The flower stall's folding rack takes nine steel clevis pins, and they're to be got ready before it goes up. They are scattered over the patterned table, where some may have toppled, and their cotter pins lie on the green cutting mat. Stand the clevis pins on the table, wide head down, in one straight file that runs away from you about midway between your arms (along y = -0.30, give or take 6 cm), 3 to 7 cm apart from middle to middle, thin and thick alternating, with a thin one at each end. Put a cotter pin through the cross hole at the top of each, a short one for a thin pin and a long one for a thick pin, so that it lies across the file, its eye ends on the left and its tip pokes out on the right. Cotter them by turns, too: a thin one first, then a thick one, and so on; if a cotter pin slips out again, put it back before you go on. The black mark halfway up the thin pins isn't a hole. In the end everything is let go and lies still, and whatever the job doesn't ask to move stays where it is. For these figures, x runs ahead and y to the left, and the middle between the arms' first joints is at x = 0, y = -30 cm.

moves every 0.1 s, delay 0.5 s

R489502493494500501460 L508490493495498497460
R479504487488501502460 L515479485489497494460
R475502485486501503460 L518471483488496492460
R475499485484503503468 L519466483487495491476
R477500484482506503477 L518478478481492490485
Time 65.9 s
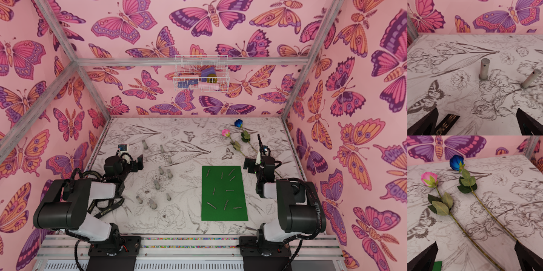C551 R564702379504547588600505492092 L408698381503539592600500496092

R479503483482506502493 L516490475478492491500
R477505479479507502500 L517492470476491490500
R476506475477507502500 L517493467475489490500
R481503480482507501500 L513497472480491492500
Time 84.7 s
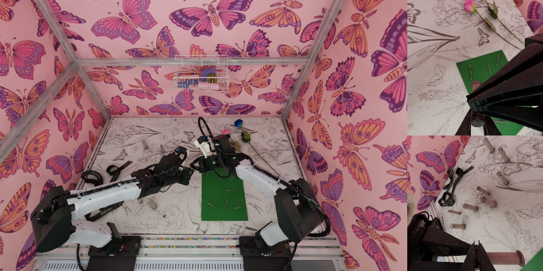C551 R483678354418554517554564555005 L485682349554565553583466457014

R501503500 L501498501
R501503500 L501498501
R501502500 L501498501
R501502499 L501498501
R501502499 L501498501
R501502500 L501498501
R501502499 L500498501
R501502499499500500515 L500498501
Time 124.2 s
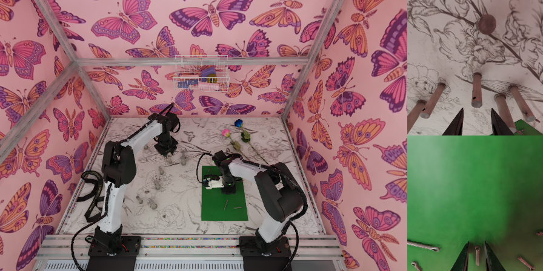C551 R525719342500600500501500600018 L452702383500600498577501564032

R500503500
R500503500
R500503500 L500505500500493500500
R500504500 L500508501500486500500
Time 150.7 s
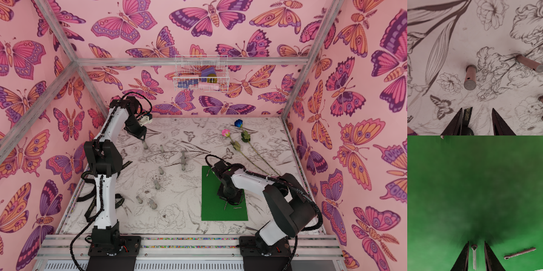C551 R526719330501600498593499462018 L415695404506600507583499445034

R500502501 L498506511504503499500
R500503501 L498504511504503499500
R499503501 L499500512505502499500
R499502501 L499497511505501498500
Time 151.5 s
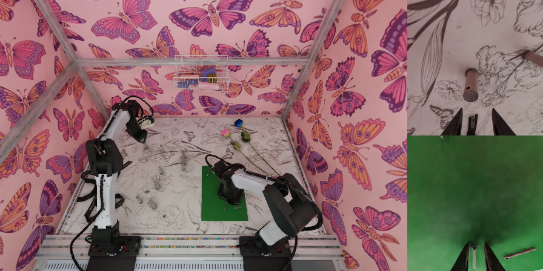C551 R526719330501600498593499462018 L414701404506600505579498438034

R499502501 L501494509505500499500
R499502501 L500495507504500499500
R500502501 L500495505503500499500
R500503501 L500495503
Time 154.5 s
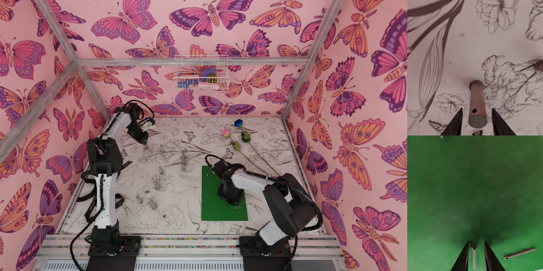C551 R526719330501600498593499462018 L414707408507599508579500438034

R501504499500500499494 L500497500501500500481
R502504499500500499495 L500497500501500500481
R502504499500500499495 L500497500501500500481
R502504499500500499495 L500497500
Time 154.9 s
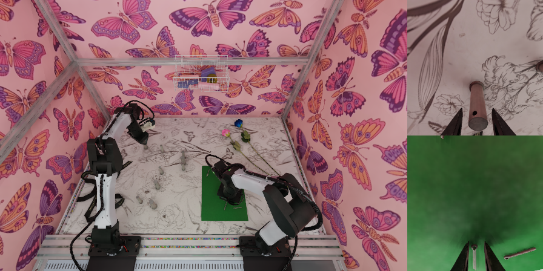C551 R526719330500600499593500462007 L414707407507599508579500438020

R502485499 L500475500
R502466498 L500452500502500500490
R499450502501499502495 L500432502508500500490
R493436509503497506495 L500429500512500499490
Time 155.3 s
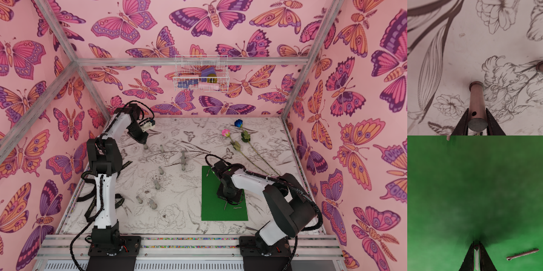C551 R526719330500600499593500462006 L414707407507599509579500438020

R489443513504494510495 L509449484505499497490
R488457511502492512495 L517457478502497495490
R490471507501492511495 L521466481501496494490
R487474509502491512495 L530481477499494492490
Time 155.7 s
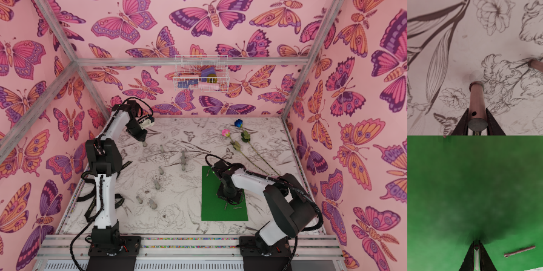C551 R526715330501600497593498463006 L414694410507598516579504438020

R483472513505491513495 L537494473498493490490
R481470517506491514495 L540501471498491489490
R480470518507491515495 L541498479505490488490
R479469520508491516495 L541494486510489487490
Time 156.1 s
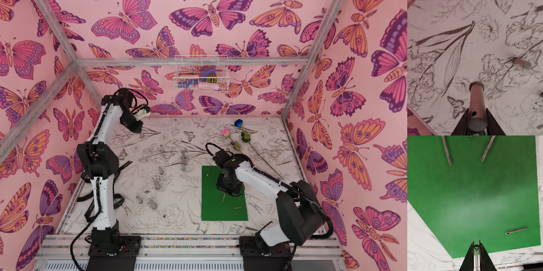C551 R522704335491600501594509468006 L415679405509597522580506440020

R478470520508491516495 L541493488513488486490
R477470521509490516495 L542491491514488485490
R477470521509490516495 L543492493515488485490
R477470521510491516495 L544493494514488485490
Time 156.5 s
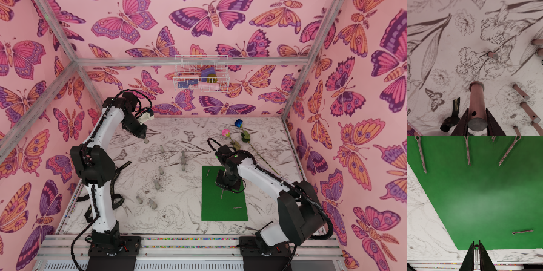C551 R519700338481598502595519475006 L426679392515597516583496444020

R477469522510491516495 L544493494514488484490
R476468522511491517495 L544492494513489484490
R476467523511491517495 L543491494513489483490
R481471518509493514495 L531490503511491487490
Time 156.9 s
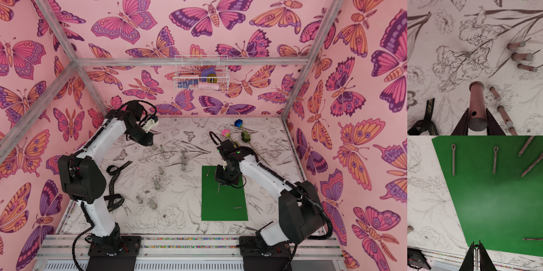C551 R514696342469595504593531483006 L437678382523594525587492451020

R481470518510493513495 L531489503511490486490
R480468519511493514495 L533489501511489486490
R478466522512492516495 L538492493512489485490
R482469519510494513495 L531489499510492488490
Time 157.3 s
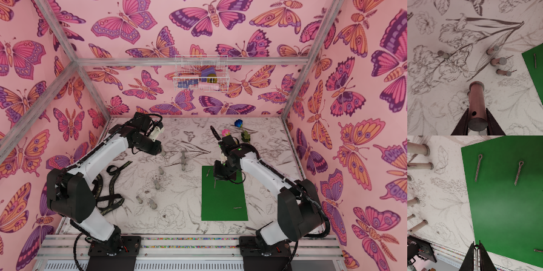C551 R510692347458590507590543491006 L449679372531589534589485457020

R481468519511494514495 L531487502511490487490
R480465519512493515495 L533486503512489485490
R478462522513493516495 L537489495512488484490
R482465520512494514495 L532487499511491486490
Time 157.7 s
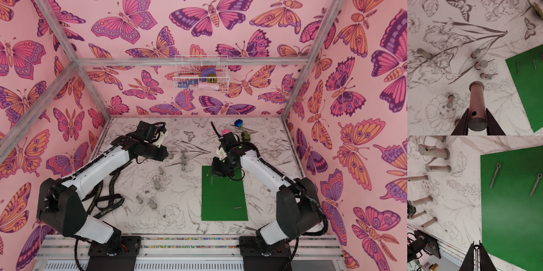C551 R506689350449586508586551498006 L458680366538583540590478461020

R481464520512494514495 L532483502511490485490
R481463519513494515495 L533482502512488483490
R479459522514493516495 L538484495512488482490
R482462518512494514495 L532484498511491485490
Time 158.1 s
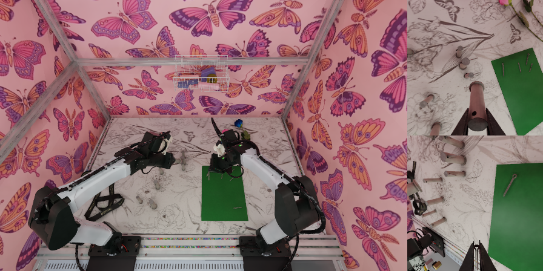C551 R503686354441580510581558504006 L466680359543578546589472465020

R482460519513494514495 L527489505510490485490
R482460518513494514495 L523493509510489485490
R482460518514494514495 L522498507510490486490
R483460518514494513495 L524498504509492487490
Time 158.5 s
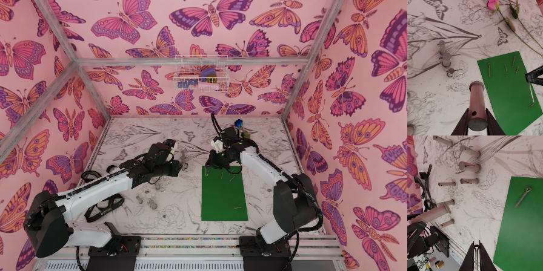C551 R499683358434574512575565511006 L475681352548572551588465467020

R487463514512495511495 L520492510509493488490
R485467511511496510495 L515489515508493490490
R484471508510497510495 L512489517507494492490
R483474506510497509495 L510491515506495494490
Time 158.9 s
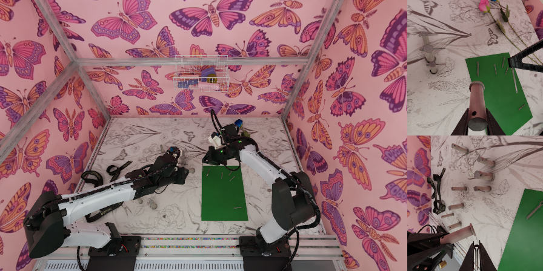C551 R495679362428568514569570517006 L480684347550566555586460470020

R483478504508497509495 L510493513505496495490
R483481501507497508495 L509495512505497496490
R484484499506497508495 L508494510504497496490
R484484500506497508495 L507491507504498496490
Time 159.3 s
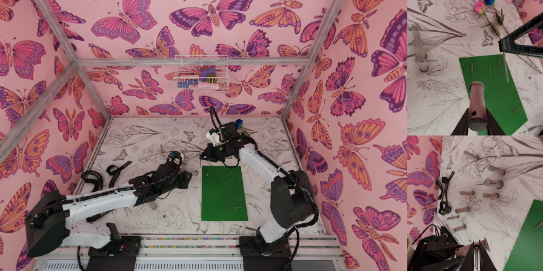C551 R493676364424563516565572522006 L483683347553561559585455471020

R487483500505498507495 L506490505503499496490
R489482501505498506495 L505492503503500497490
R492481501504498506495 L503495502
R493482501504498505495 L502497501
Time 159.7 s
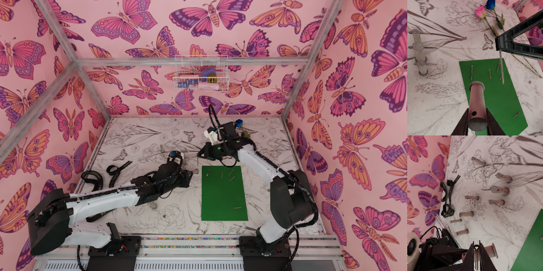C551 R490676365422560518562573526006 L484684348551560561585455472020

R494483500504498505495
R494483500504498505495
R495483500503498505495
R496485500503499504495
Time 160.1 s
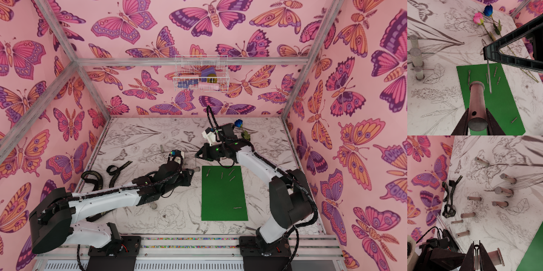C551 R488676365421558518561574528006 L485682350553556564584453472020

R497487500503499502495
R499489500503500502495
R500490501
R500490501
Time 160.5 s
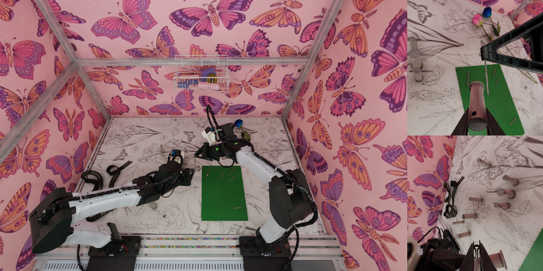C551 R487675365419556518559575529006 L485682350553556564584453472020

R500493501
R501497502
R500499502
hold
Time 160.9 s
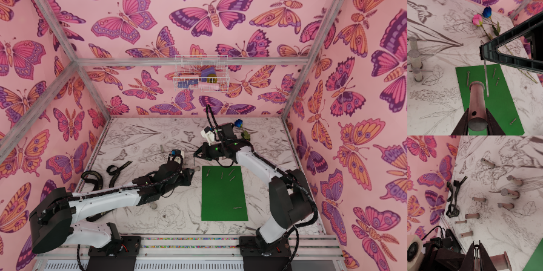C551 R487673365418555517558576530006 L485682350553556564584453472020

hold
hold
hold
hold
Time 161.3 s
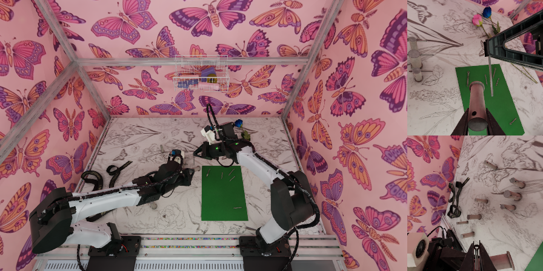C551 R487672365418554518557576531006 L485682350553556564584453472020

hold
hold
hold
hold
R495504499
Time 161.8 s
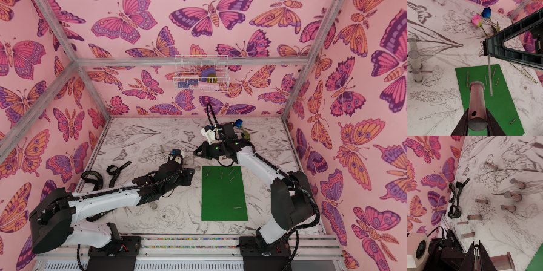C551 R487671365418554518557576531006 L485682350553556564584453472020

R491507497501500498495
R488509496
R488512495
R493513498
R497515497499502498495
R499518495498502497495
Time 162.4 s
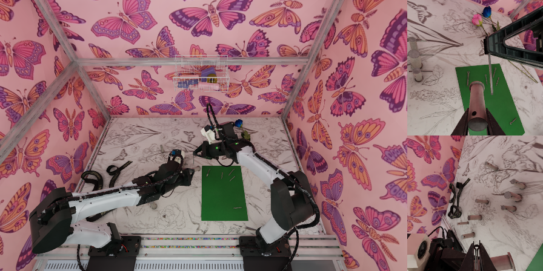C551 R486671365417553519556576532006 L485682350553556563584453471020

R501519494498501497495
R502517494497501497495
R502514496498501498495
R502513497498501498495
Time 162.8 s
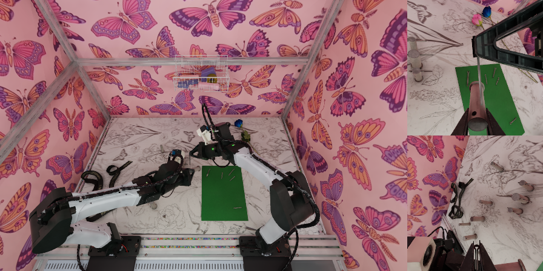C551 R482670364417552519556575535006 L485682350553556563584453471020

R502514496498501497495
R503514496498501497495
R502512496498500498495
R502507498
